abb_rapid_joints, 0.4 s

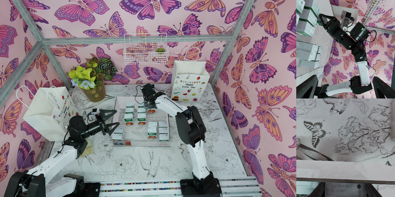R joints 30 124 98 -35 17 26, 481 -79 95, 55 -1 -84, -1 -100 0, 50. L joints -12 64 25 33 47 -93, 289 116 239, 51 -86 -8, 16 1 99, 92. Camera -133 -40 919, 62 -1 -78, -3 -100 -1
T_ROB_R: MoveAbsJ [30.1,123.8,98.4,-35.3,16.6,26.2], vmax, fine, tool0;
T_ROB_R: g_MoveTo 50.0;
T_ROB_L: MoveAbsJ [-12.1,64.1,24.8,33.2,46.8,-93.4], vmax, fine, tool0;
T_ROB_L: g_MoveTo 91.6;

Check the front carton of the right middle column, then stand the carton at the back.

T_ROB_R: MoveAbsJ [29.5,125.2,98.1,-34.6,18.9,26.0], vmax, fine, tool0;
T_ROB_R: g_MoveTo 39.1;
T_ROB_L: MoveAbsJ [-12.1,64.0,24.6,32.2,46.7,-93.0], vmax, fine, tool0;
T_ROB_L: g_MoveTo 92.2;
